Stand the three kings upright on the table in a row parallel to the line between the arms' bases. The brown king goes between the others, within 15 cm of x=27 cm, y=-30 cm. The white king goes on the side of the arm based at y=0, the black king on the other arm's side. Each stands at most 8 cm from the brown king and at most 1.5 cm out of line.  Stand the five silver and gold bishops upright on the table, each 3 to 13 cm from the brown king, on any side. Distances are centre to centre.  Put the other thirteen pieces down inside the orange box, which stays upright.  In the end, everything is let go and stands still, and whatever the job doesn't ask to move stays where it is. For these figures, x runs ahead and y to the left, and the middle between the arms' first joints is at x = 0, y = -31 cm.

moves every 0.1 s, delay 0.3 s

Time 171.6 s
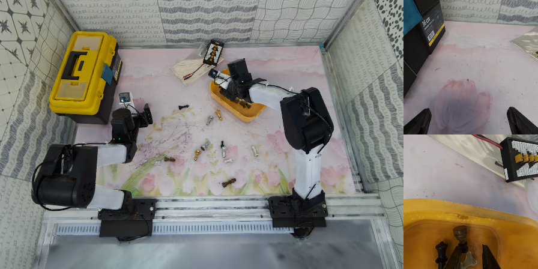C569 R520705387473576559551460576022 L429693354490546588599499512084

R501495506
R501495506503501501500
R501494506503501501500
R501495506503501501500
R501495506503501500500
R502495506503501500500
R502487506503501500500
R501480506
R501461504
R501441503
R500428487501498499500
R499421470499495497500
R499436458496493495512
R498457453494492493512
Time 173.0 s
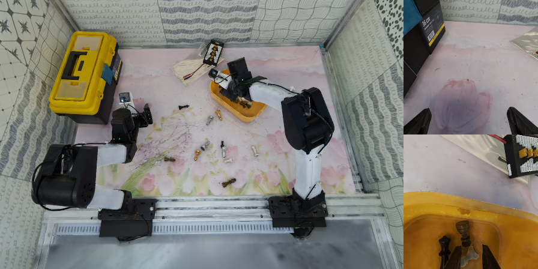C569 R521701385474579555551462578022 L429693354490546588599499512084

R501476451492492492506
R504487465493495494500
R507490463493495493500
R506489461494495494500
R505487453493493493500
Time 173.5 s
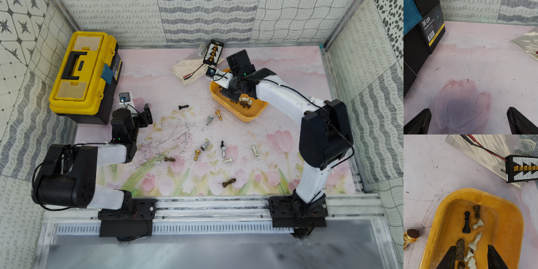C569 R519687369475585546541467585033 L429693354490546588599499512084

R503484465496494495500
R503485466497494495500
R505489463496494495500
R506491454493493493500
R504488466496495495500
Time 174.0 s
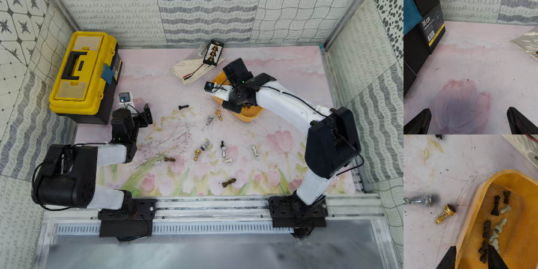C569 R519687356478591535533473590033 L429693354490546588599499512084

R505488466496495495500
R506490462495495494500
R506492454493493493500
R505490466495495495500
R507492465495496495500
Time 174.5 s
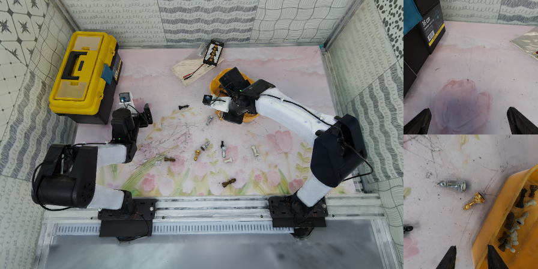C569 R520688342483595525524480595033 L429693354490546588599499512084

R507493462494496495500
R507495453492494494500
R506493465495496496500
R507495465495497496500
R506499462494497496500
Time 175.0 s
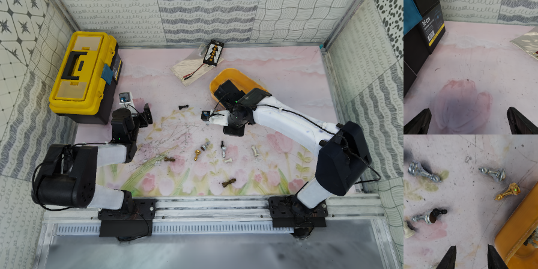C569 R520689327489598514514487598033 L429693354490546588599499512084

R505501456492495495500
R505506458492495495500
R506508465493497496500
R505508471495498497500
R504503479496499499500
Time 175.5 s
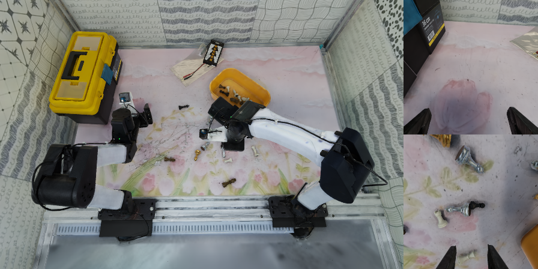C569 R520693313496600505506495600033 L429693354490546588599499512084

R502503486
R501504492
R500505493
R499504495500499502500
R498503495
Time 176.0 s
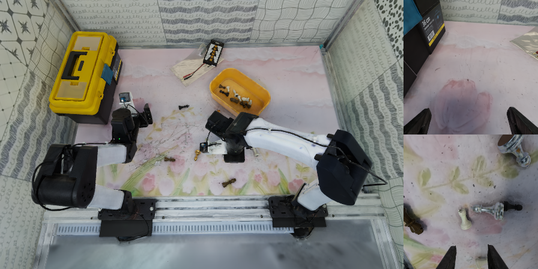C569 R522698305501600500504500600033 L429693354490546588599499512084

R498501496
R499503496
R500504497
R501505497
R501503497
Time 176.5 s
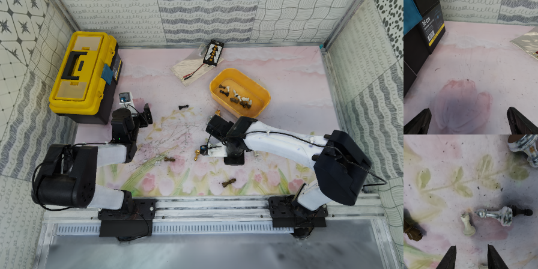C569 R522701305499600501503499600033 L429693354490546588599499512084

R500501497
R501500497
R501500496
R502499496
R502499496
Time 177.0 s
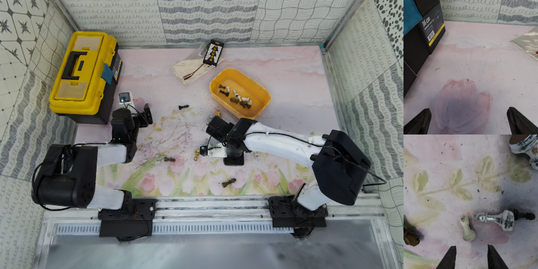C569 R521702305499600501503499600033 L429693354490546588599499512084

R502499496
R502500496
R502499496
R502499496
R502499496
R502499496
R502499496
R502499496
R502499496
R502499497
R502499498
R502499498
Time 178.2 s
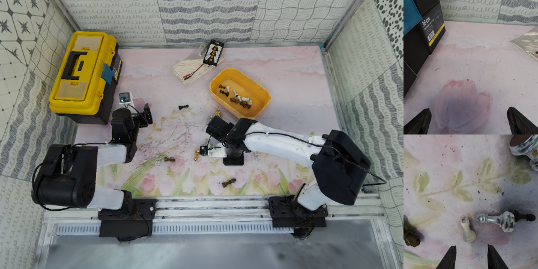C569 R521702304498600500503500600033 L429693354490546588599499512084

R501499499
R501499499
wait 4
R500505499
R500510499
R499514499500501500500
R497514501
R495513502
R495512503
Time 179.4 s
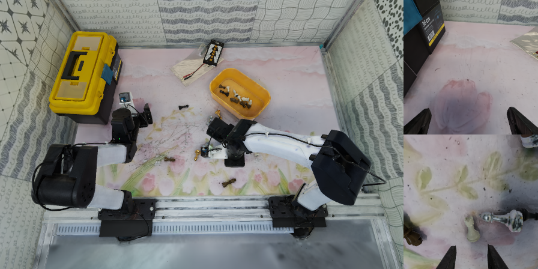C569 R523704303500600499503501600033 L429693354490546588599499512084

R496511503
R496509503
R497508503
R497507502
R497506502
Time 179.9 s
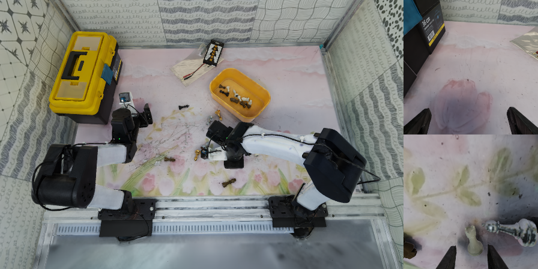C569 R522708303500600499503501600033 L429693354490546588599499512084

R497505502
R497504502
R498503502
R498503502
R498503501
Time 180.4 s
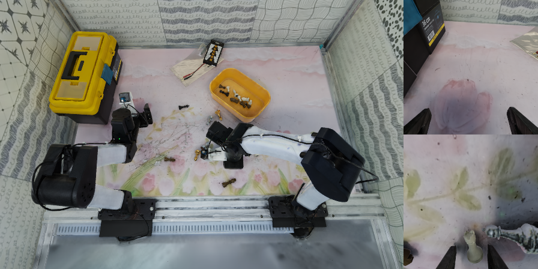C569 R522709303500600499503501600033 L429693354490546588599499512084

R498503501
R498503501
R498503501
R498503501
R499502501
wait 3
R500500501500500500467
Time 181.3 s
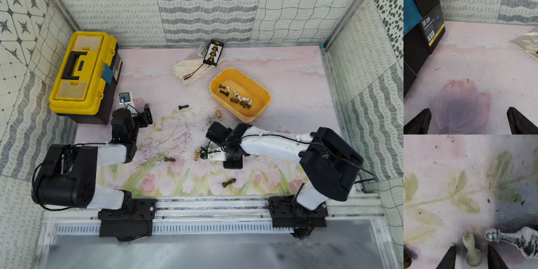C569 R522710303499600500504501600033 L429693354490546588599499512084

R500500501500500500467
R500500501500500500486
R500500501500500500486
R500500501500500500486
hold
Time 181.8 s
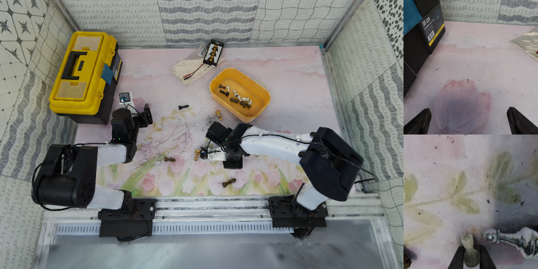C569 R522710303499600500504500600016 L429693354490546588599499512084

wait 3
R500493500
R500485500
R500465505500501501490
R499447510502502502490
R499437526505507505490
R504436539507511507490
R509453544506513506490
R510467543506513505490
R508476539506511505490
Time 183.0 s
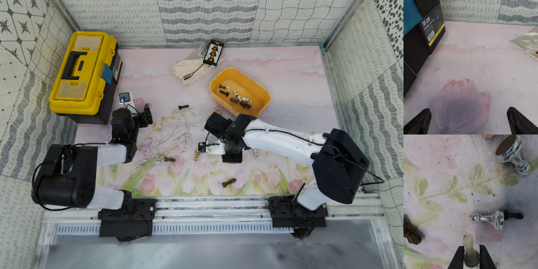C569 R520695310495600503510498600016 L429693354490546588599499512084

R506483541506511505490
R504488545507512506490
R502491547507513506490
R500491549508513507490
R498490552510513509490
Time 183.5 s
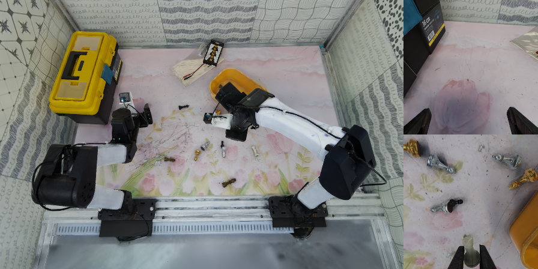C569 R523687327490599510527493596016 L429693354490546588599499512084

R498489552511514509490
R498489553511514509490
R497489555511514509490
R497489556511514510490
R498490556511515510490
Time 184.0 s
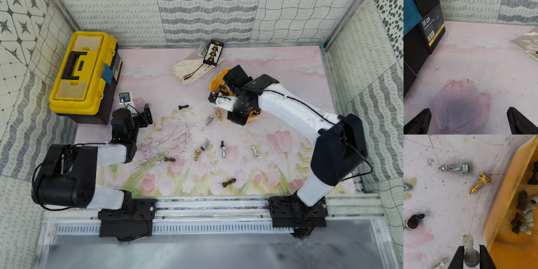C569 R525687344486597519544489589016 L429693354490546588599499512084

R498491555511515510490
R498492555511515509490
R498497555511514509490
R499501555512514509490
R500503554512514509490
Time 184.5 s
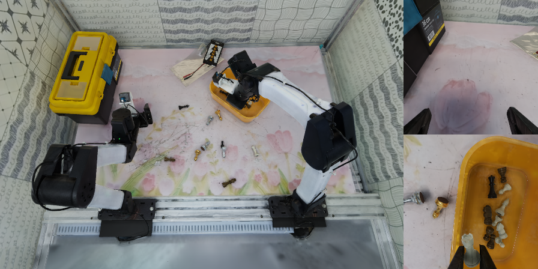C569 R525688362483594529560486579016 L429693354490546588599499512084

R499509546511512508490
R498510539511510507490
R497510532510508506490
R498505525509506505490
R500507518507504503490
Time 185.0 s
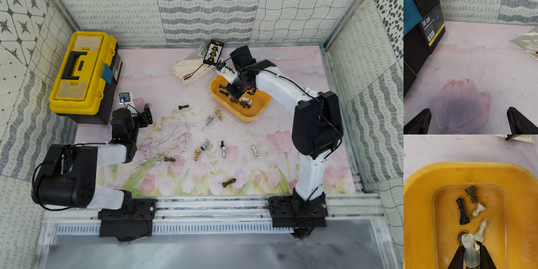C569 R526696376482591538571486569016 L429693354490546588599499512084

R502509514505503502490
R502509512504503502490
R502509510504503501490
R502507509504502501490
R501504509504502501490
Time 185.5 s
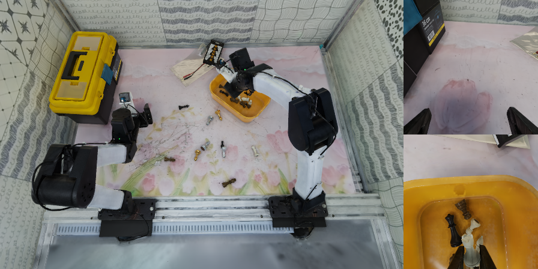C569 R525701380480589542574485566016 L429693354490546588599499512084

R501503509504502501490
R501504509504502501490
R502505508504502501490
R502504508503502501490
R502501508503502501490
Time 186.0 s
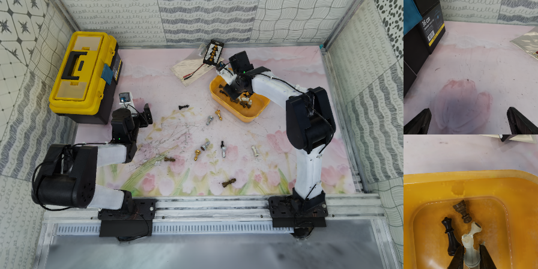C569 R525704381480588542574485566016 L429693354490546588599499512084

R502498508504502501490
R502496508504502501490
R502496508504502501514
R502495508504502501512
R502495508504502501510
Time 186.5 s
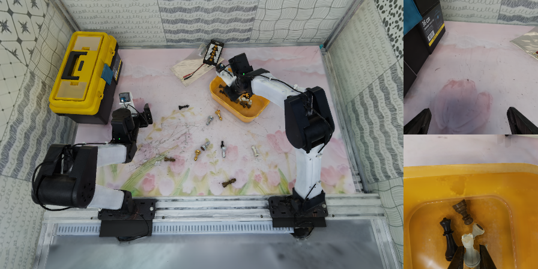C569 R525706381480588542574485566016 L429693354490546588599499512084

R502496508503502501500
R502496507503502501500
R502496507503502501500
R502496507503502501500
R502496507503502501500
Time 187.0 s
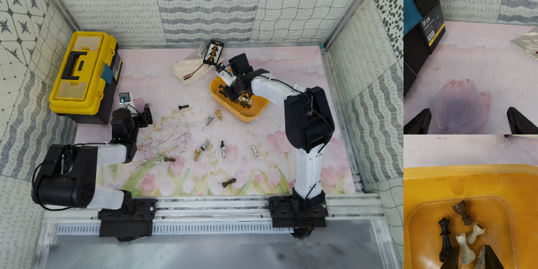C569 R525706381480588543574485566027 L429693354490546588599499512084

R502496507503502501500
R502496507503502501500
R502497505
R501498503
R501498502
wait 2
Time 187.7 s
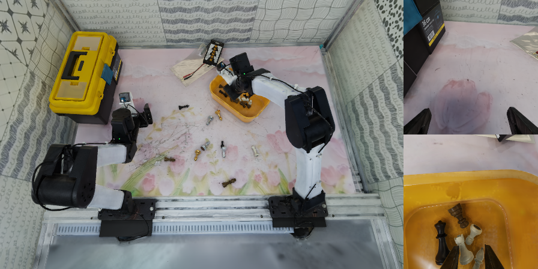C569 R525705382479587544575485564027 L429693354490546588599499512084

R501499501
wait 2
R501492501
R501484501
R500466499
R500447497500501500500
R495436482497507500500
R492431466494512500500
R491444453492515500500
R489461446489516499500
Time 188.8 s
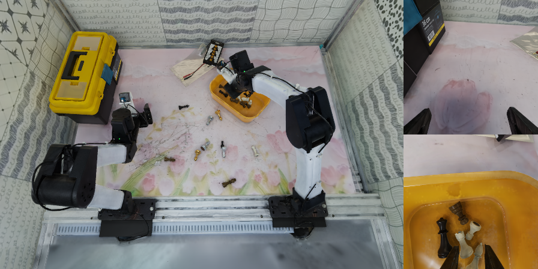C569 R526700382481589542576487563027 L429693354490546588599499512084

R494477451489515499500
R498485452488516498500
R499486452489517498500
R499485455491516498500
R497485452491516499500
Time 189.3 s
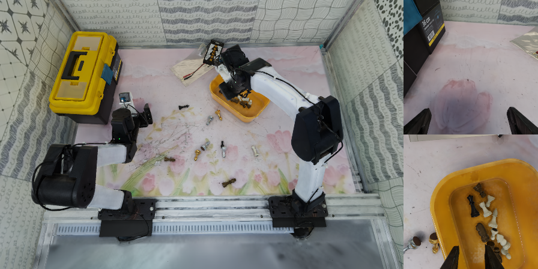C569 R521688366487593534586493551027 L429693354490546588599499512084

R498486451490517499500
R499487455491515498500
R498488453491515498500
R498489451490516498500
R499489453491515498500
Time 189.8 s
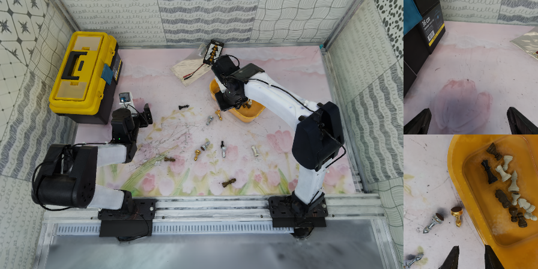C569 R518687350494597523594498534027 L429693354490546588599499512084

R499492452490515499500
R498495450489516499500
R498496454490514499500
R497500459491513500500
R499503464493511500500
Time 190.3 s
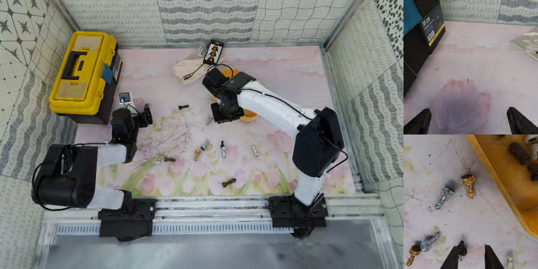C569 R516688335499599512599499517027 L429693354490546588599499512084

R500504469494510500500
R498500477496507501500
R497499485499504502500
R498499490
R499500491500501501500
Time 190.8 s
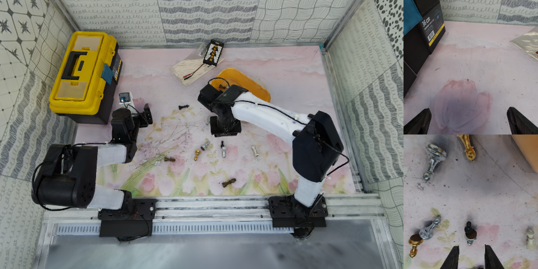C569 R515694323502600501600498503027 L429693354490546588599499512084

R498498492
R498498493
R499497493
R500498493
R499499494
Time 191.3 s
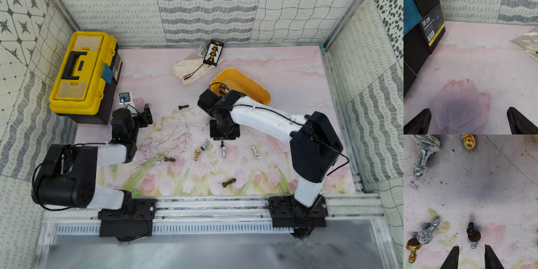C569 R514697321501600501600499500027 L429693354490546588599499512084

R500500493
R500499493
R500497493
R500495493
R501495492
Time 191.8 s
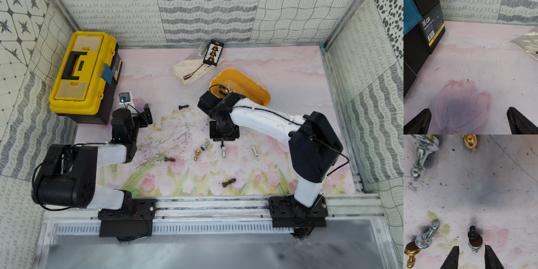C569 R514699321500600501600500499027 L429693354490546588599499512084

R501495492
R501495492
R501495492
R502495492
R502495492
R502495493
R502495494
R502495494
R502495494
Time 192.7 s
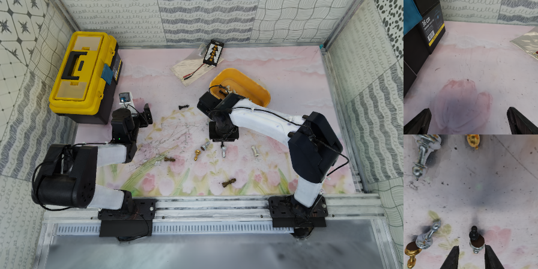C569 R514699321500600502600500500027 L429693354490546588599499512084

R502495494
R503495495
R502495497
R502495498
R501496499
R501496500
R501496500
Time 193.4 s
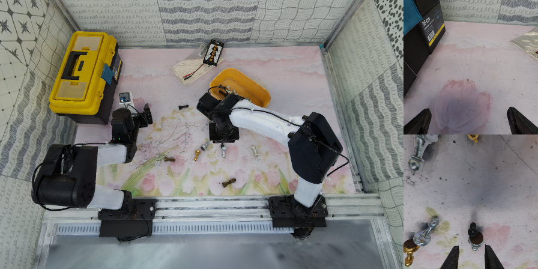C569 R514699320501600500600499501027 L429693354490546588599499512084

R501496500
R501496500
R501496500
R501496500
R501498500
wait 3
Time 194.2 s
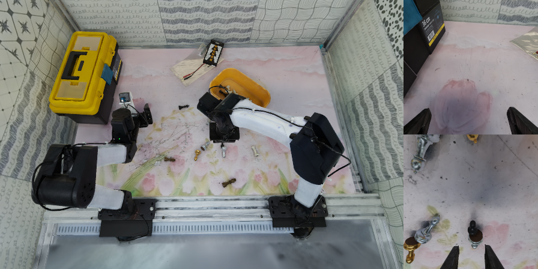C569 R514698320501600501600499501027 L429693354490546588599499512084

R500503500500496500505
R500505501500491500505
R500506502500487500500
R499507503500485501500
R498508504500484501500
R498510504500483501500
R498512505501488501500
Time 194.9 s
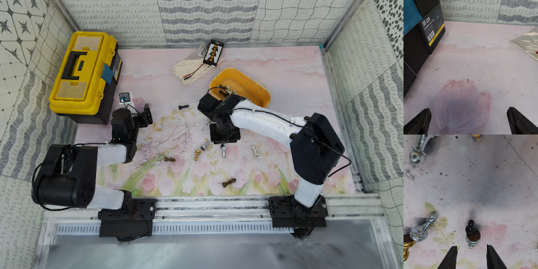C569 R515699319501600500600499510031 L429693354490546588599499512084

R498515504500492501500
R498516504500496500500
R497514504
R497515504
R499518503
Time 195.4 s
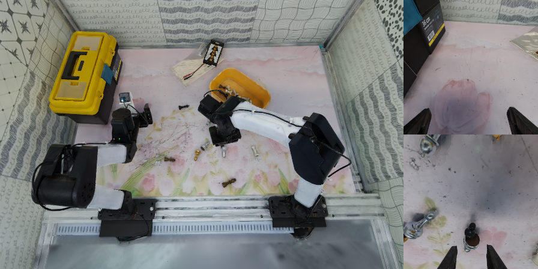C569 R515701319500600501597500523031 L429693354490546588599499512084

R499518503
R500517503
R499516503
R500515503
R500514502
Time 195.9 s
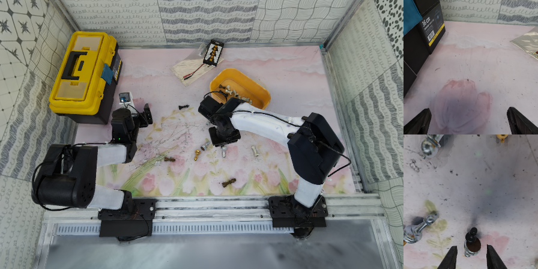C569 R514702319499600501597500523031 L429693354490546588599499512084

R500513502
R500513502
R500513502
R500513502
R500513502
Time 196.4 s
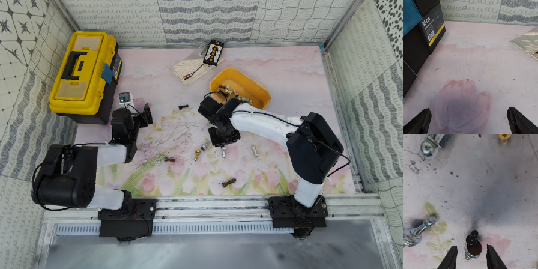C569 R514703320499600502597501523031 L429693354490546588599499512084

R501512502
R500510502
R500505502
R499502501
R499502501
R500502501
R500502502
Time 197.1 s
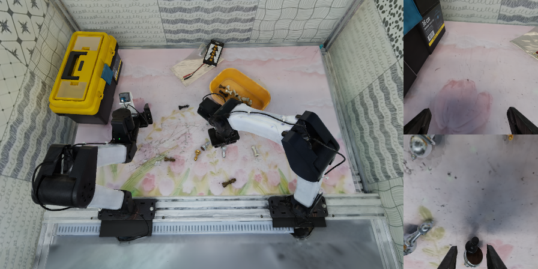C569 R514706320500600501597500524031 L429693354490546588599499512084

R500502501
R500502501
R500502501
R500502501
R500502501
R500502501
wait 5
R500499501500500500469
R500499501500500501469
R500499501500500501489
hold
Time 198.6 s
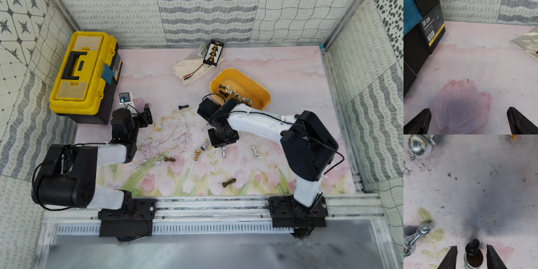C569 R514706320500600500597499525012 L429693354490546588599499512084

hold
hold
hold
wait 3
R500494499500500500533
R500488500501500500533
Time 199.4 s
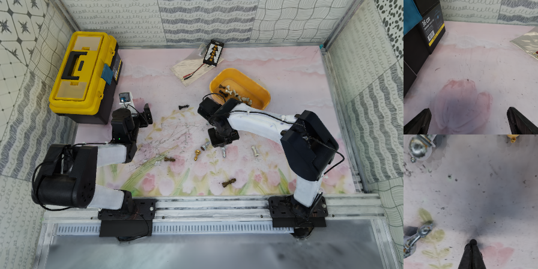C569 R514706320500600500597500525000 L429693354490546588599499512084

R500475500500500500521
R500462500
R498464502
R499472501
R501486499
R501494499
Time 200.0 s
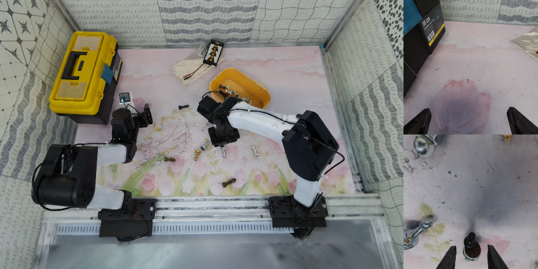C569 R514701320500600500597500525033 L429693354490546588599499512084

R500495500
R500494500
R500495500
R500495500
R499494500
R500495500
R500495500
R500495500
R499494500
R500495500
R500495500
R500495500
R499495500
R500495500
R500495500
R500495500
R500495500
R500495500
R500495500
R500497500
hold
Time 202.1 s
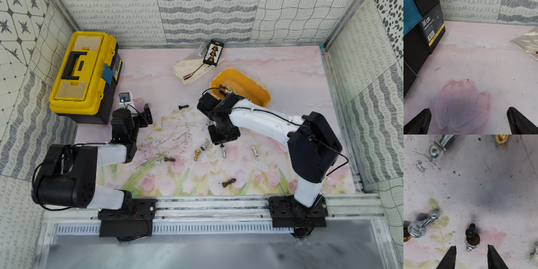C569 R514699320500600500597500525033 L429693354490546588599499512084

hold
hold
R499503499500496499506
R498506499500491499506
R497508499500488499500
R496511499500486499500
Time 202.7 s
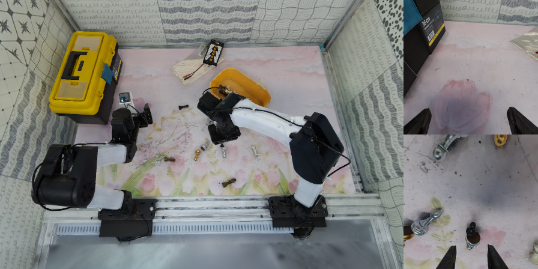C569 R514698320499600500597501525036 L429693354490546588599499512084

R497515500500489499500
R498518500500493499500
R498520499500496499500
R498518500500497499500
R497518500
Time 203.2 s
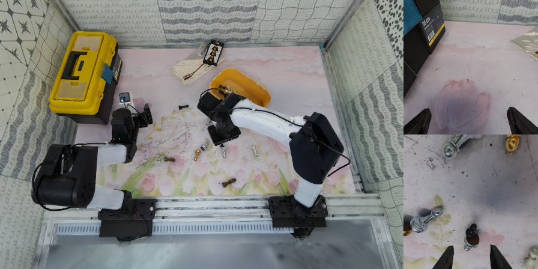C569 R514699320499600501593501536039 L429693354490546588599499512084

R497518500
R498518500
R498518499
R498517499
R498516499499499497500
